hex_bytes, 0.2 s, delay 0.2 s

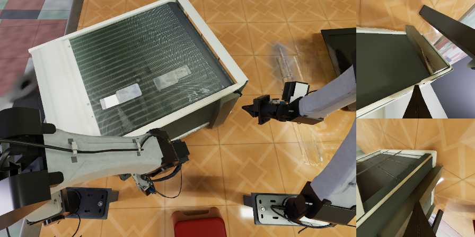R 266 666 301, -57 70 44, 17 62 -77, 0. L -180 551 82, -60 77 19, -68 -38 -63, 0. Camera 887, -1 93 36, 100 1 0

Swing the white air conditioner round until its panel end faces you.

7D78397B87A2921782FFF71C7C77847FAA4D412FFF
